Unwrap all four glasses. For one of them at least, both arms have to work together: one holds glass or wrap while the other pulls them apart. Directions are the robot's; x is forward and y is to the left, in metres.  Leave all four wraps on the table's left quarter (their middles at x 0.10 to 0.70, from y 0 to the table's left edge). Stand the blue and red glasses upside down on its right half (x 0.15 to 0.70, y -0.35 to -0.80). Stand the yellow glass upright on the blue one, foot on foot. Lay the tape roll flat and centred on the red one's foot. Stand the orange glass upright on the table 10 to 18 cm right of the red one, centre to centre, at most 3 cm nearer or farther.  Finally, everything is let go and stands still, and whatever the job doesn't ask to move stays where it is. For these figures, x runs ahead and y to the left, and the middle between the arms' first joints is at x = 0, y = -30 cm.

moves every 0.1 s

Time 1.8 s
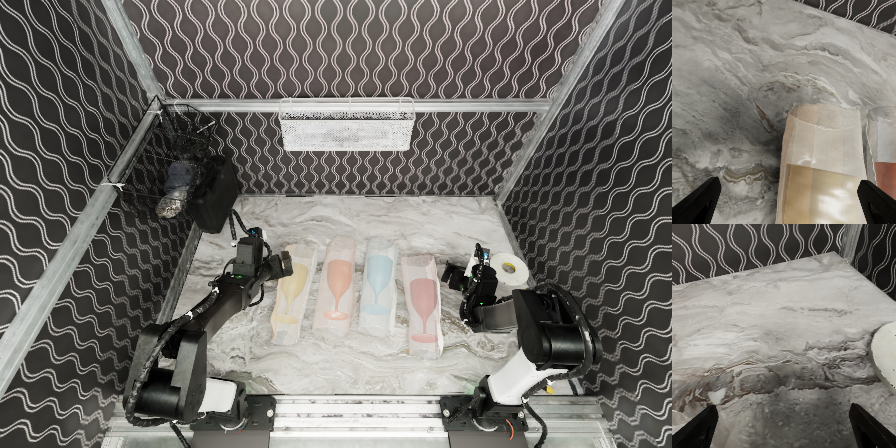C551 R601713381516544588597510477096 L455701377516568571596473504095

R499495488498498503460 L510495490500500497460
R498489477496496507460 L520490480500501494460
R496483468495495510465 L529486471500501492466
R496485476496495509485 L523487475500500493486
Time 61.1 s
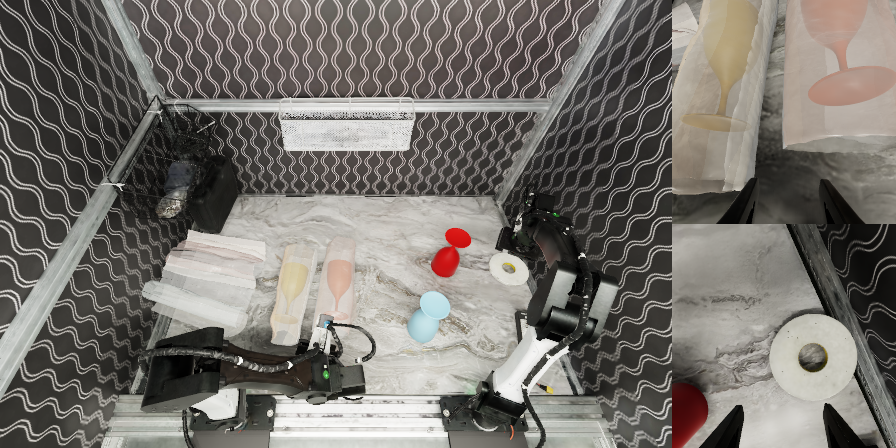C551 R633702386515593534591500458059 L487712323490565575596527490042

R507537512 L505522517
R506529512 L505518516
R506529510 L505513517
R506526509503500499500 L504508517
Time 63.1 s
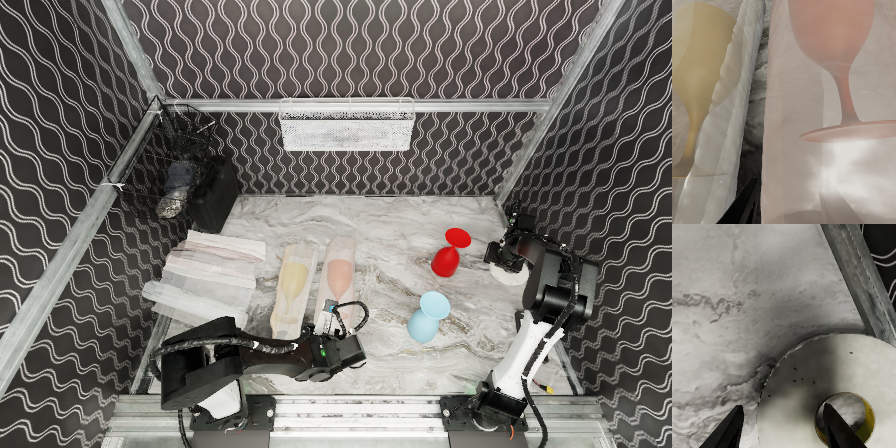C551 R635725391516592536591500458059 L489717334491565575596527488042

R501503497 L497503501
R501503497
R501503497
R501503497
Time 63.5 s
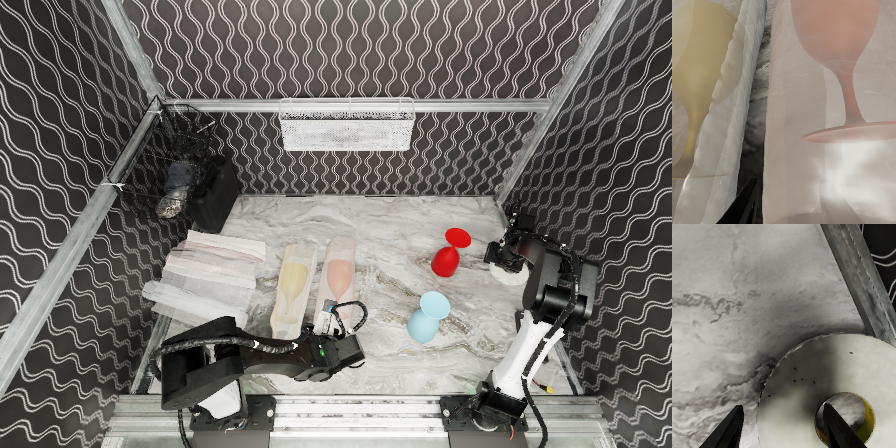C551 R635725391516592536591500458059 L489718335491565575596526488042

R501503497
R501503497
R501502498
hold
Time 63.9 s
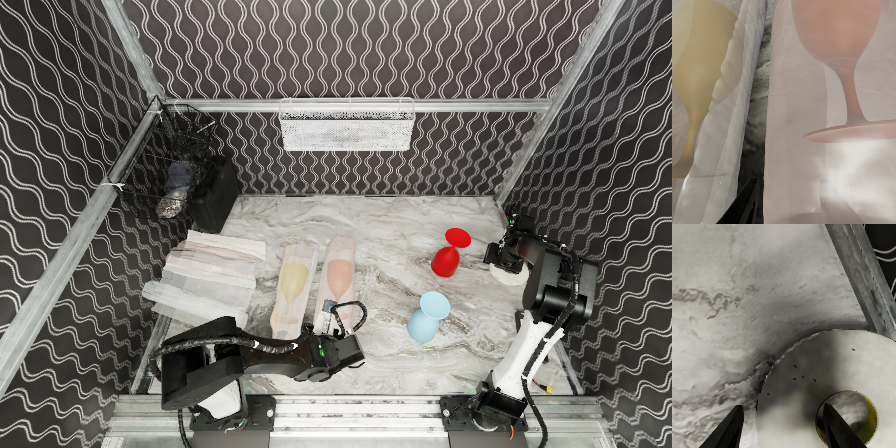C551 R634726391516592535591500458059 L488718335491565575596527488042

hold
hold
R500500500500500500460 L500499500500500500460
R500500500500500500460 L500499500500500500460
R500500500500500500460 L500499500500500500482
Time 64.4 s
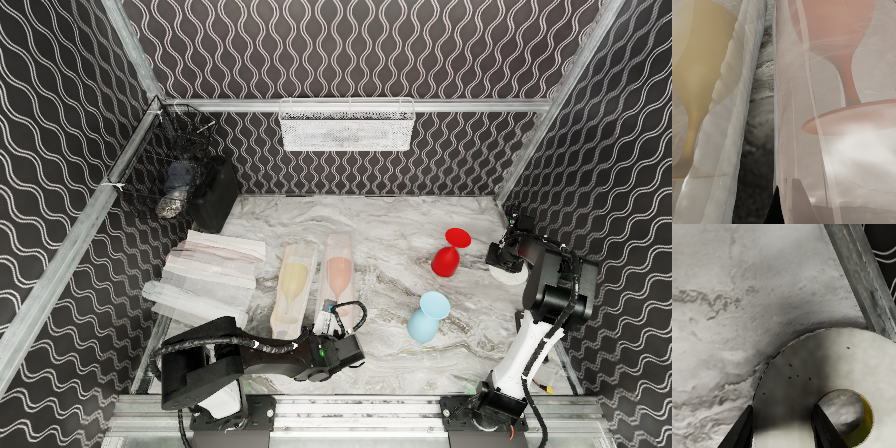C551 R635725391516592536591500458042 L489718335491565575596526489003

R500500499500500500460
R500500500500500500460
hold
hold
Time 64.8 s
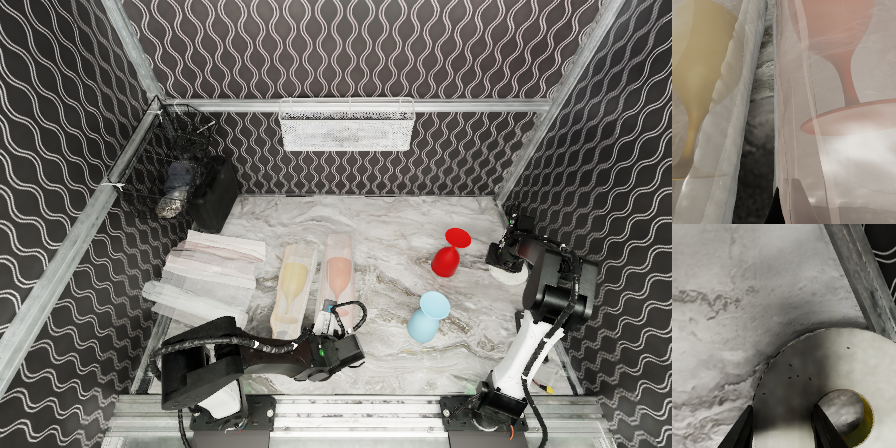C551 R635726391516592536591500458042 L488718335491565575596526489003

hold
R498485500 L500493500500505500499
R497470500 L501486500500510500499
R496456500 L501480500500514499499
R497454500 L505482501501512498499
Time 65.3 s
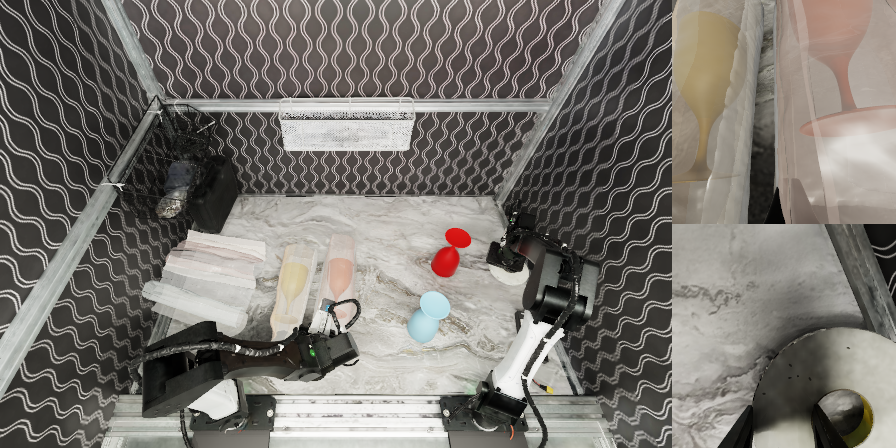C551 R634723390515593533591500458042 L487714334496566575594527481003

R496435502 L506473502501510499499
R494422502 L506464502501508499499
R492411502 L504454503501506499499
R492430499 L505461504502503498499
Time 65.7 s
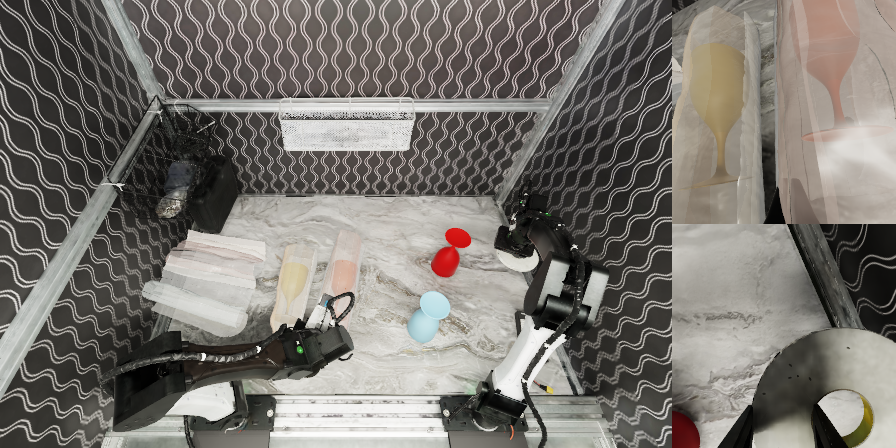C551 R634704393516592536591500459042 L488705334503566575593526473003

R489433493 L503461504
R488435488497501501490 L499463502
R487423490 L498454502
R474427493 L497446503
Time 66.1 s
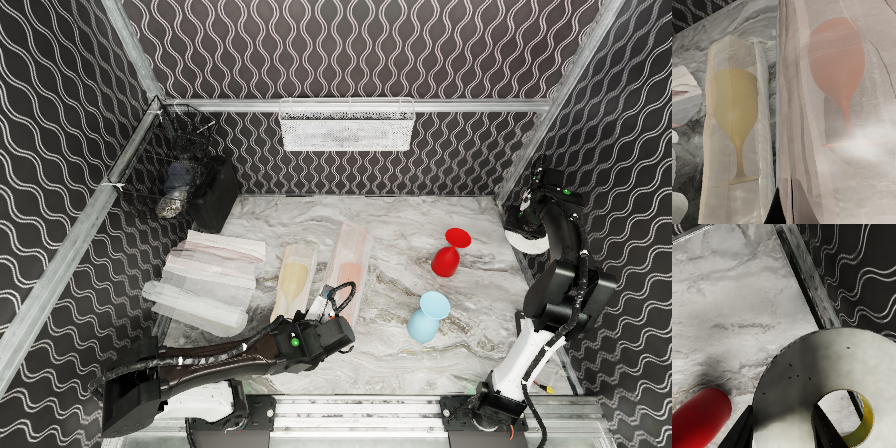C551 R633680395517590540591501459042 L488694335504566575592527472002

R460446490496502501490 L495444504
R449480487492502503490 L490448504
R448498488491502503490 L487451503
R459504489493504502490 L486458502
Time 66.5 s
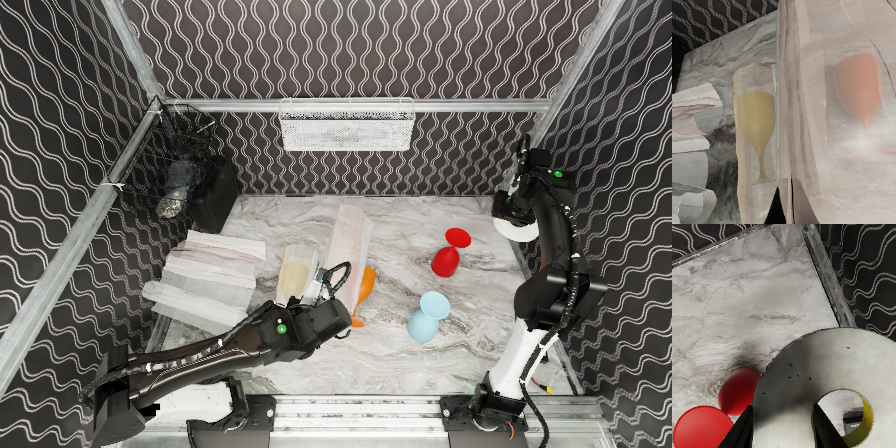C551 R617671394514591538592501462042 L486679336503565576593526473002

R465501493496505500490 L483459503
R467499495498505499490 L479460505
R464498496499505499490 L477457506
R475497495499504499490 L485467504
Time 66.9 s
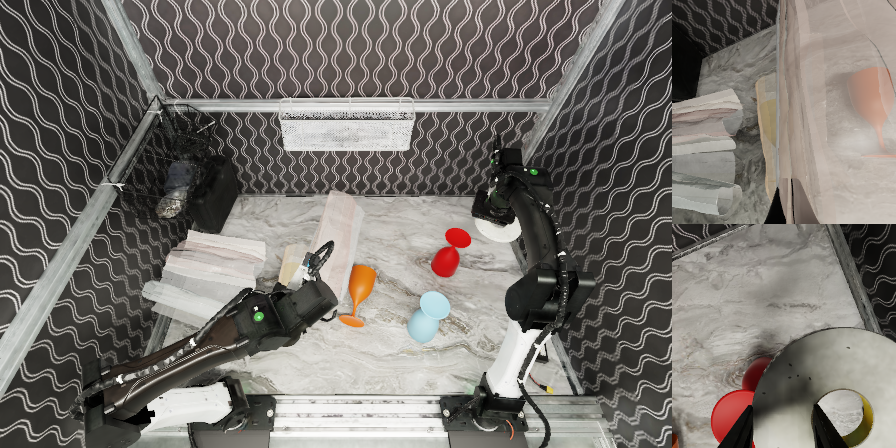C551 R604672395514592536592501462042 L479667338502565576593527475002

R476496495499505499490 L482473507501501499499
R475496496499505499490 L477478512500500500499
R469496497500505499490 L470475518
R474495499500503499490 L481475513502501498499
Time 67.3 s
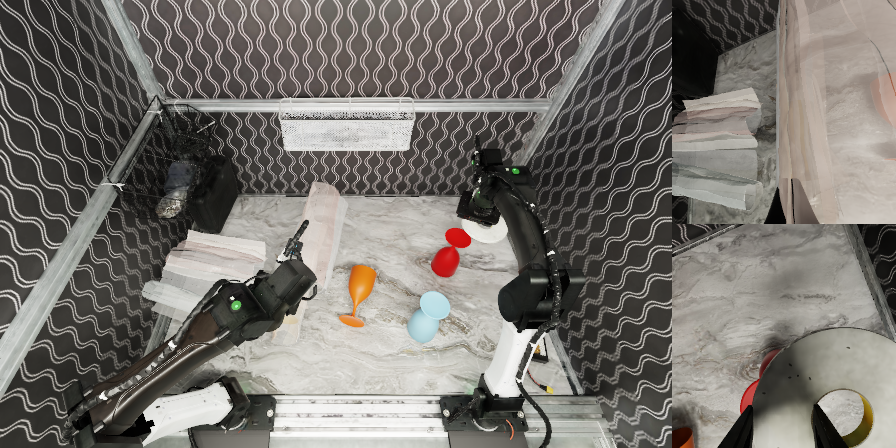C551 R595673394514593535592501461042 L469662342497567574594528479002

R475495499501503499490 L483480515503503498499
R478495500501504498490 L481486519503503499499
R474495500501505498490 L473487527503500499499
R478495500501504498490 L485487522505502498499
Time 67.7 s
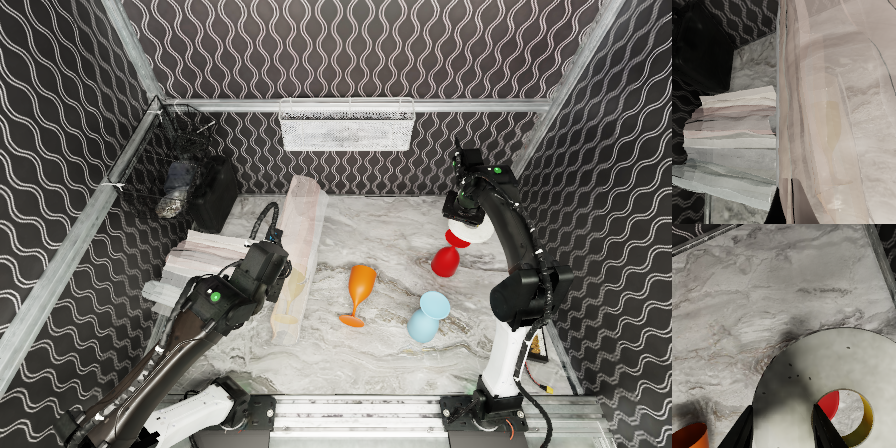C551 R586673395514593535592501461042 L458661347492568572594530482002

R485501499501503498490 L488488523505504498499
R494506497501504498490 L486489526506504498499
R496512498501504498490 L476490532506501498499
R496506498502503498490 L486491526506502499499
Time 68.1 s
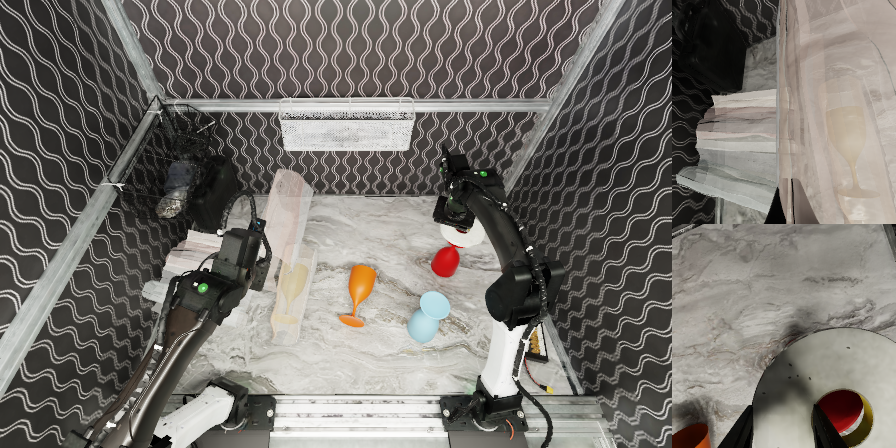C551 R582679394515594531592498460042 L448660353489569572594531485002

R497498501504502499490 L488492528506504499499
R499493502506502499490 L485492531506503499499
R501495501505502499490 L475491535507501500499
R501492499505502499490 L484490530507502500499
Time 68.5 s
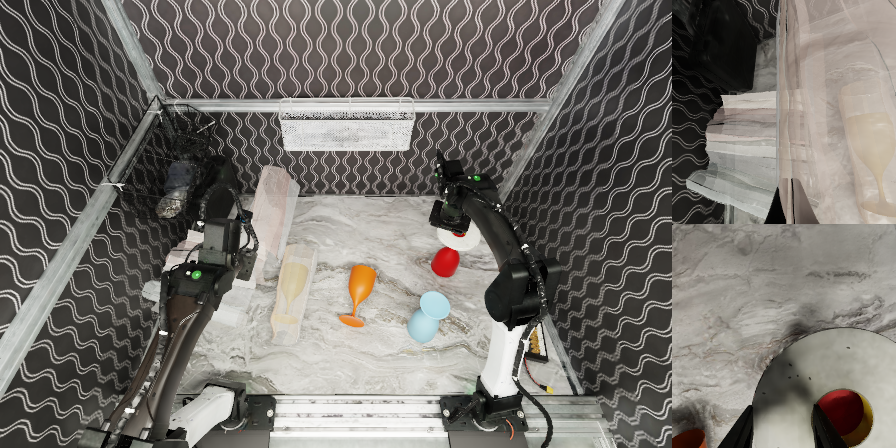C551 R581683394516594530591498460042 L440662359486570570594532488002

R501488499506502499490 L486490531508503500499
R501488499506502499490 L483490533509503500499
R501489499506502499490 L475493538509501500499
R501488498505502499490 L482491532509502500499
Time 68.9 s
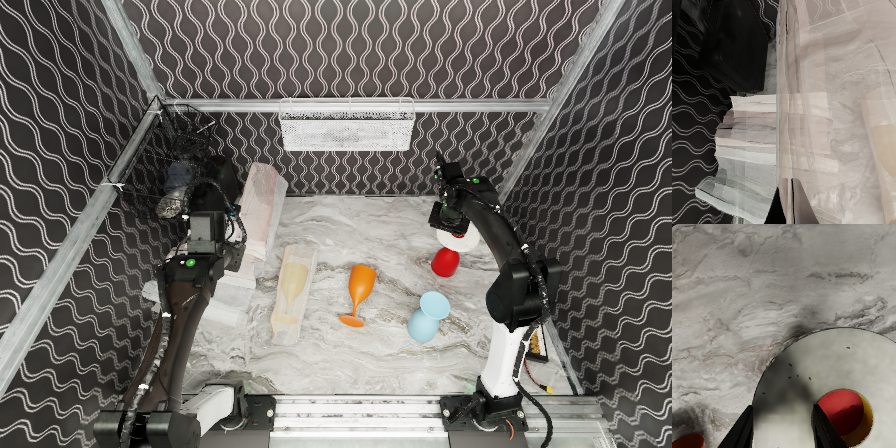C551 R581684395516593532591499459042 L431664366483570570594533490002

R501490498504502499490 L486496533509503500499
R501492497504502499490 L486500535509504501499
R501495496503502499490 L480506539509502501499
R501495496503502499490 L485505532508502501499
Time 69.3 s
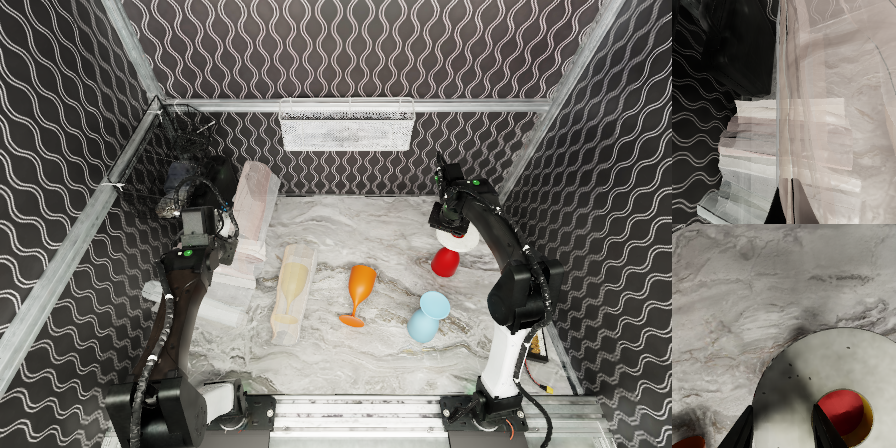C551 R581685395515593534591500459042 L424670373483570570594533490002

R501497497 L487506532509503501499
R502498497 L487506534510504501499
R501500497 L482511538510503501499
R501500498 L487508532509503501499
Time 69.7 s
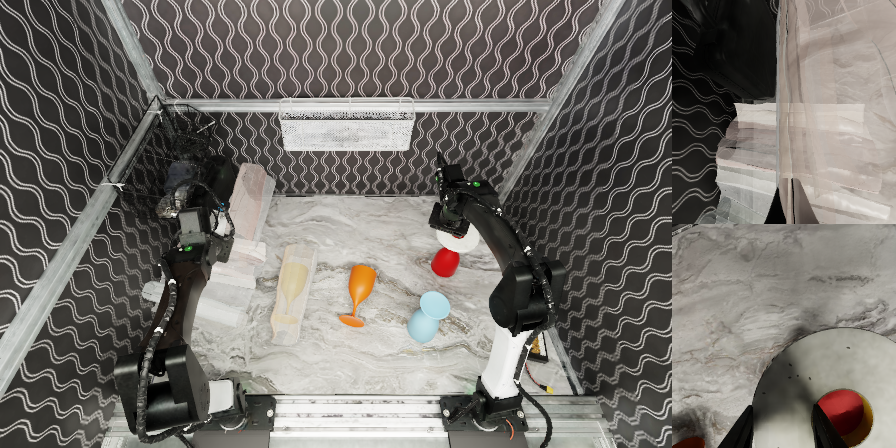C551 R581684395516592535591500459042 L419677379482570570594534490002

R501501498 L488509531509503501499
R501501498 L487508533510503501499
R501501498 L482514537509503501499
R501501498 L486509530508503501499
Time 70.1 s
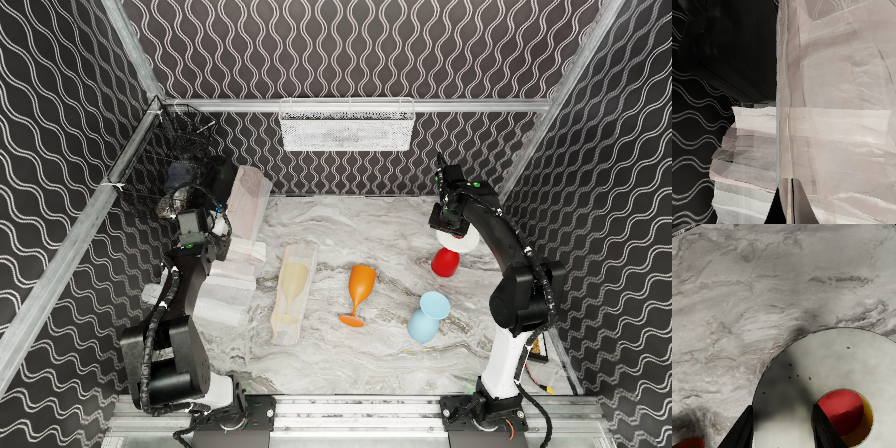C551 R581684395516592535591500459042 L413685386482569570593534490002

R501501498 L488511528509503501499
R501501498 L489513527510503502499
R501501498 L486520530509502502499
R501501498 L485528527508502501499
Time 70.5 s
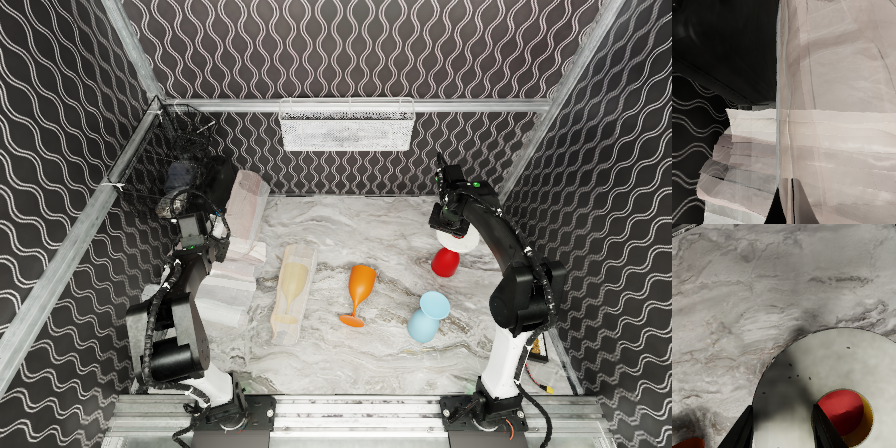C551 R581684395516592535591500459042 L409695390482569570593535489002

R501501498 L486526525508502501499
R501501498 L488521523510503501499
R501501498 L492509521510503502499
R501501498 L494506519510502502499
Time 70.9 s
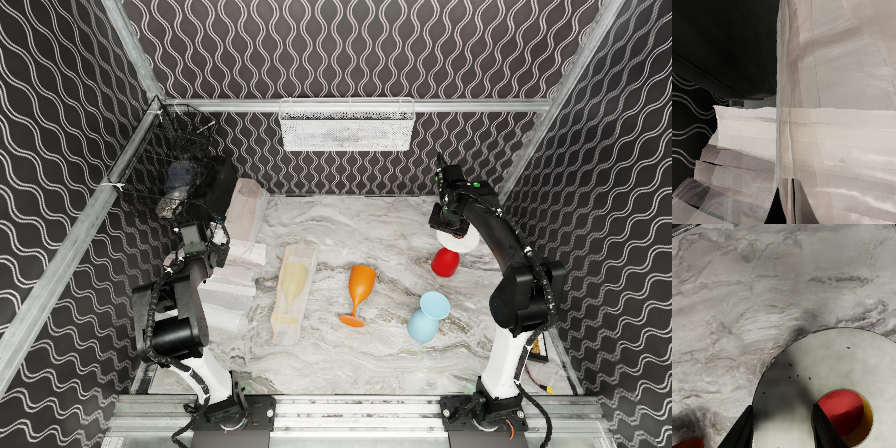C551 R581684395516592535591500459042 L406706393483569570593535489002

R501501498 L495505517509502501499
R501501498 L495506516508502501499
R501501498 L495507513507502501499
R501501498 L496505512506502501499
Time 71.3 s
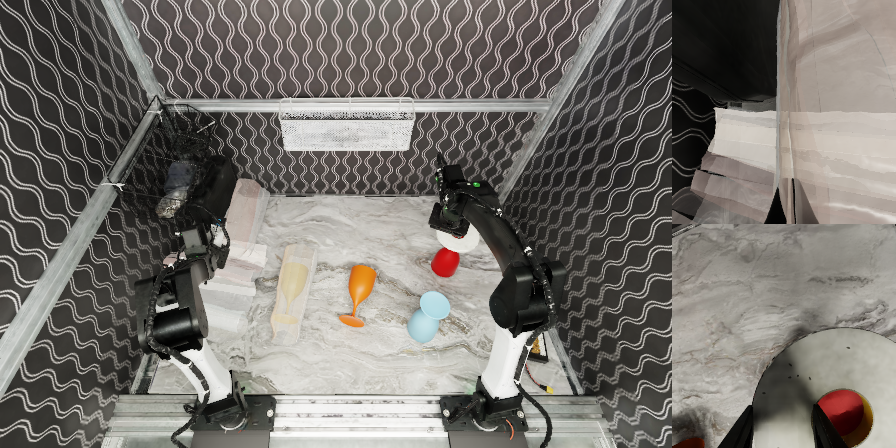C551 R581684395516592535591500459042 L404710395482567572593535489002

R501501498 L497504511506502501499
R501501498 L498503511506502500499
R501501498 L498504510506501500499
R501501498 L498504510505501500499
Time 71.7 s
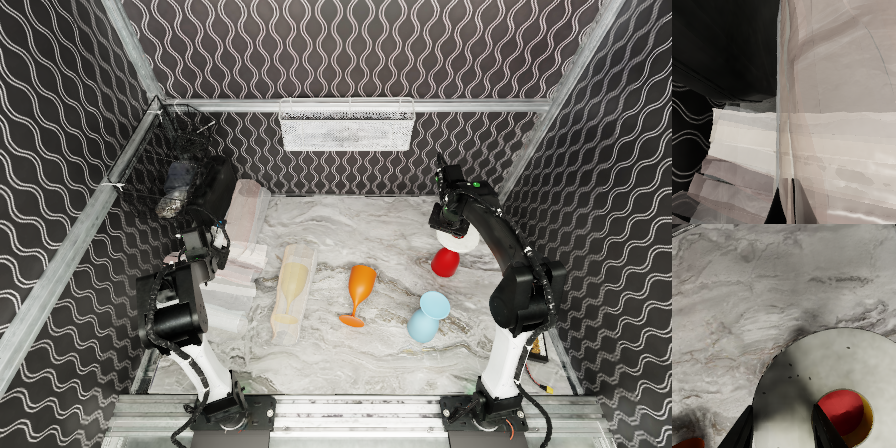C551 R581684395516592535591500459042 L403712396483566573593536490002

R501501498 L498504509505501500499
R501501498 L498501508505501500499
R501501498 L499499507505501500499
R501501498 L499498506504501500499
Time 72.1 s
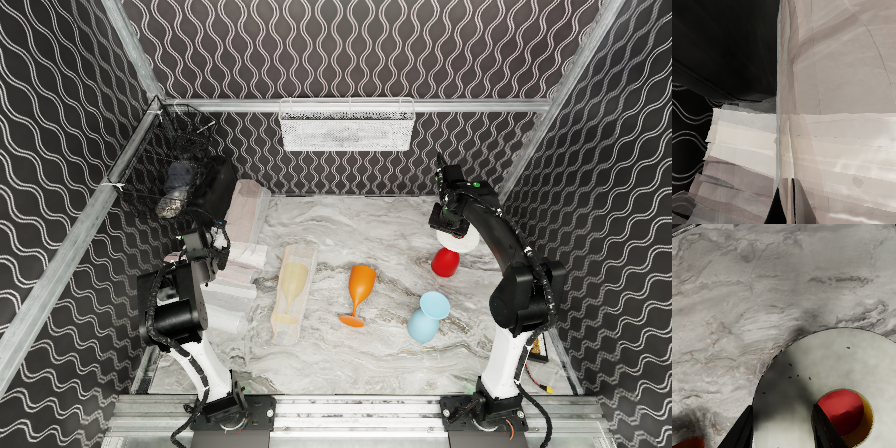C551 R581684395516592535591500459042 L403713397482566573593536490002

R501501498 L500498507504501500499
R501501498 L500498507504501500499
R501501498 L500498507504501500499
R501501498 L500498507504501500499
R501501498 L500498507504501500499
R501501498 L500498507504501500499
R501501498 L500498506504501500499
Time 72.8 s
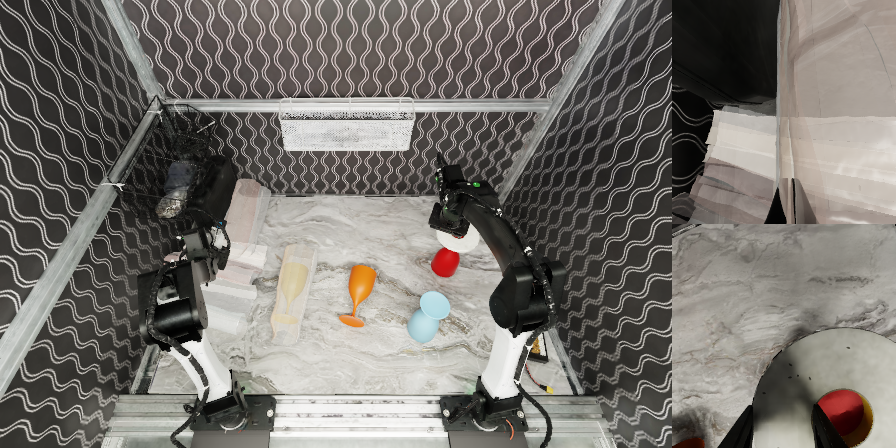C551 R581684395516592535591500459042 L403714397482565574593536490002

R501501498 L500497504503501500499
R501500498 L500497502
R501501498 L500497502
R501501498 L500498502
R501501498 L500498502
R501501498 L500498502
R501501498 L500498501
R501501498 L500497501
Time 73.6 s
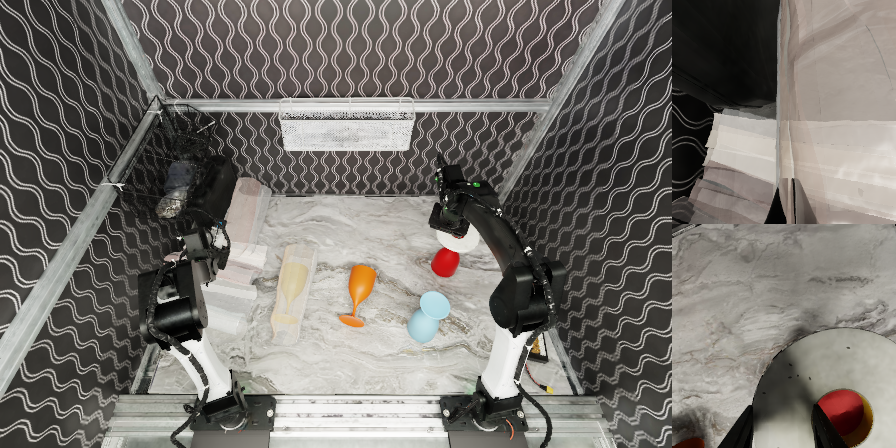C551 R581684395516592535591500459042 L403714398483564575593536490002

R501501498 L500498501
R501501498 L500498501
R501501498 L500498501
R501501498 L500498501
R501501498 L500498501
R501501498 L500498501
R501500498
R501501498
R501501498
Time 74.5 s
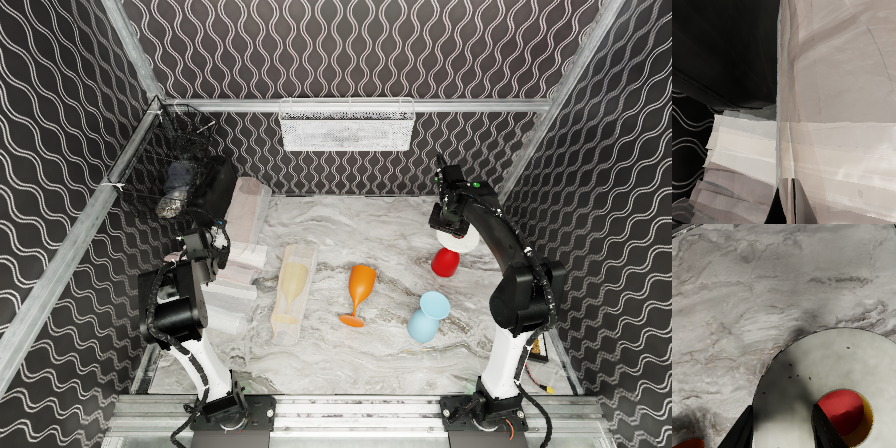C551 R581684395516592536591500459042 L403713398483563575593536490002

R501501498499501499528 L500499500500500500540
R501501498499501499528 L500499500500500500540
R501500498500501499525 L500499500500500500526
R501500498
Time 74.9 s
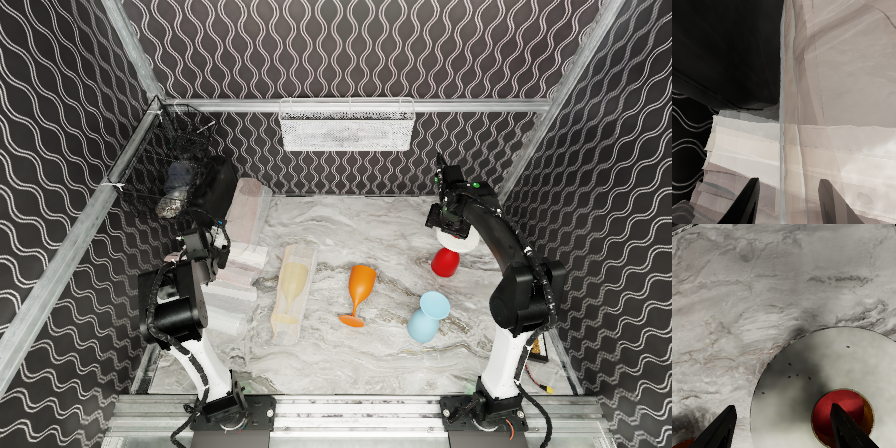C551 R582685394516592535591500459069 L403713398483563576593537490041

R501499498
R501497500
R501496500
R501480500 L500488487
R500464499 L500476475
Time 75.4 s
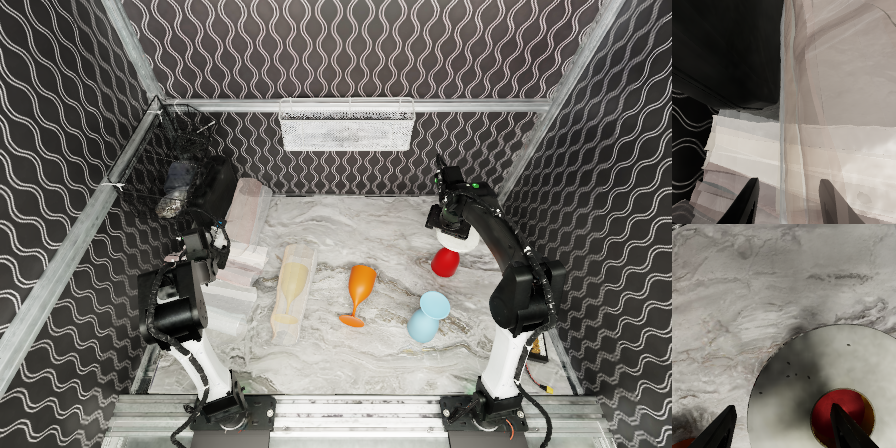C551 R582684395516592535591499459069 L403713397483564575593536490042

R493451490500500502500 L503464463
R485448478498499504500 L506454460
R477464463494498505500 L514457464
R471479455491496507500 L519467465498501501500
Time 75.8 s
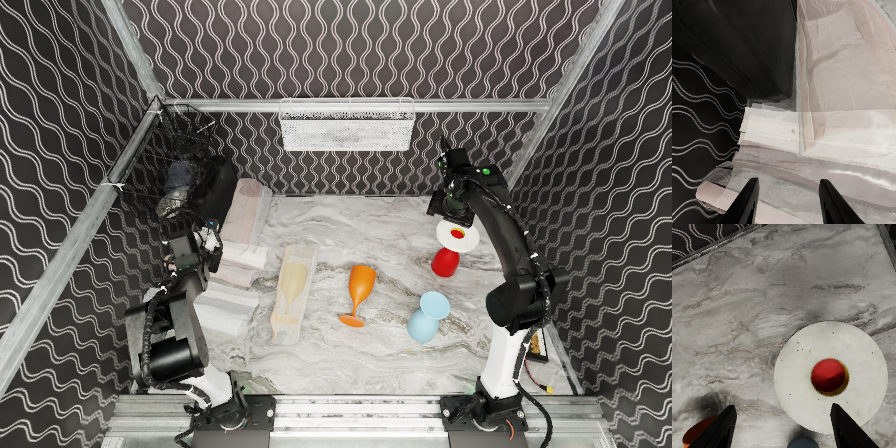C551 R577670392513592537592503460069 L404697386481560578592538493042

R470486451491496508500 L522477466496501500500
R479483461495498507500 L518489473495501500500
R478480462497498508500 L520489474496500501500
R474482462497498509500 L522487472496500501500
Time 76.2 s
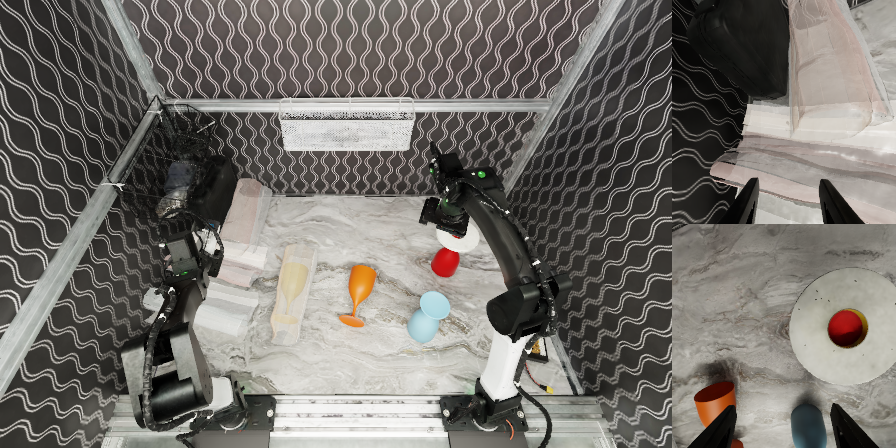C551 R569669382506595531593506464069 L409690379483561578592538491042

R468486459496496510500 L525482467496499502500
R474487466496497508500 L518483474497498501500
R473492469496497509500 L519490471497497501500
R471498471495498510500 L521500466496497501500
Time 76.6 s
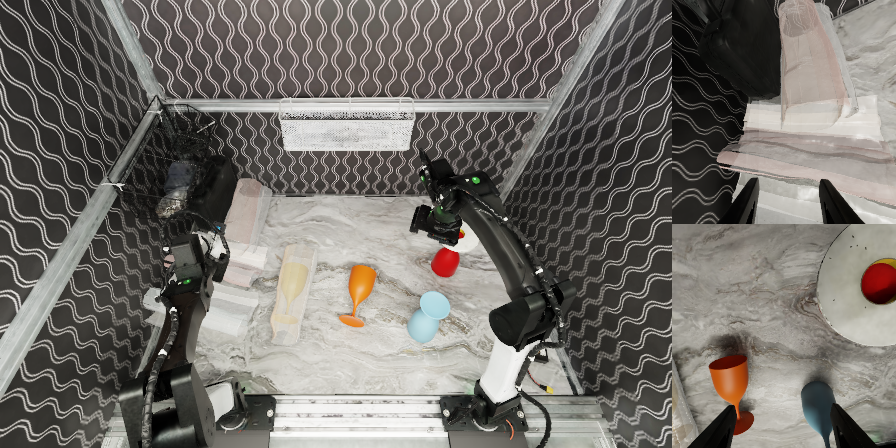C551 R560669374498597526594511467069 L417684371483560578591541489042

R464503469494497511500 L527502460496497501500
R470498476497497510500 L519500469497497501500
R470500483498498511500 L517502470498496501500
R470504487498498511500 L517508468497495501500
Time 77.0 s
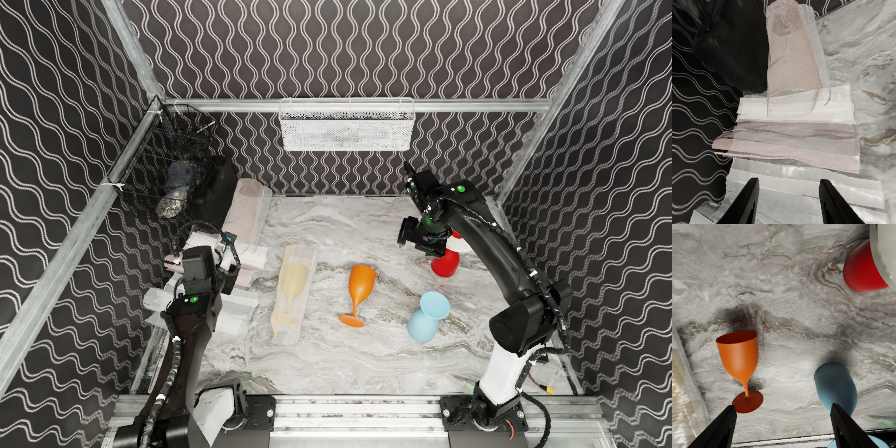C551 R551674368491598518594515469069 L425682362483560578590542488042

R464510487496497512500 L524512461497495501500
R470506489498497510500 L516507469498495501500
R471510495498498510500 L513506469498494502500
R471516500497498509500 L513507467498493502500
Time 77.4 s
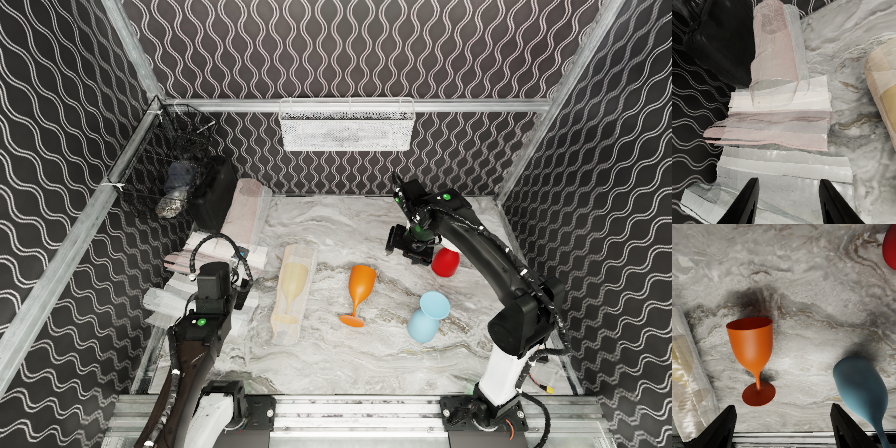C551 R543679365483598514594521471069 L434683353483559579589543487042

R468523502496498509500 L519510461498494503500
R473520501496497507500 L511509468498493502500
R472524502495497507500 L506509468498490503500
R471524503495497508500 L506511467498489503500
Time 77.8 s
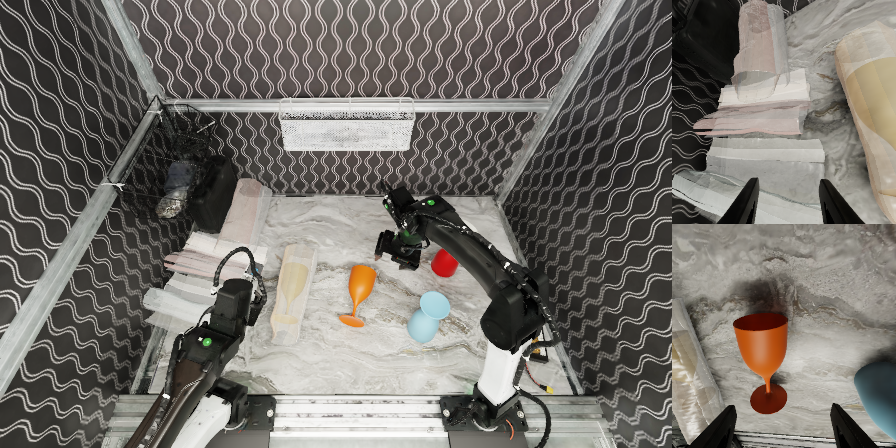C551 R536688366477597509593524473069 L443685344485559579589544484042

R468529503494497509500 L513513461499491504500
R473523501495497507500 L502509469500489504500
R482512500497498505500 L496512470501487504500
R489500499499499504500 L495514471502486505500
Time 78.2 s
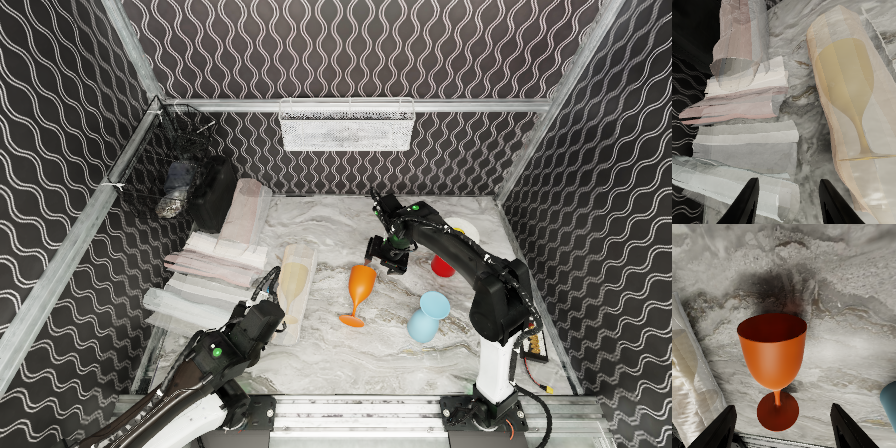C551 R530696368473596504592527474069 L451689334486562577588544482042

R493494498500500503500 L503516468503489505500
R495495496 L497511475504488505500
R496495496 L491506481506487504500
R496495495 L490501486508488502500
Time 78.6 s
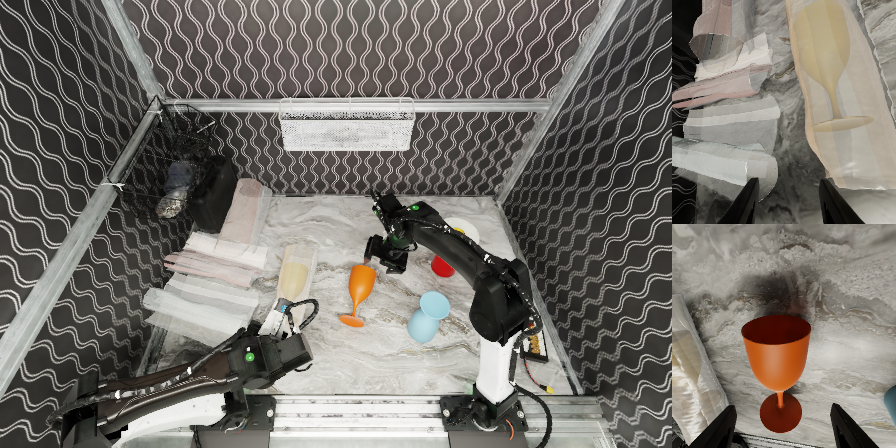C551 R529696368472596505592528473069 L456697326480564574587547482042

R496495495 L495498487508491501500
R496495495 L496497490508493501500
R496495495 L495494493508494501500
R496495495 L496492496508495501500
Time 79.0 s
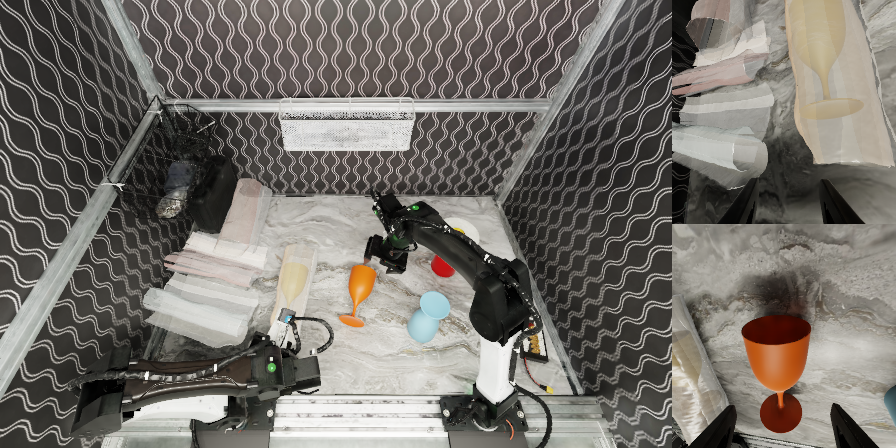C551 R529696368472596505592528473069 L458700321477564574587547487042

R496495495 L496492497507497502500
R497495495 L497491498507498502500
R498495497 L498491497506499502500
R500496498 L498491497506499503500
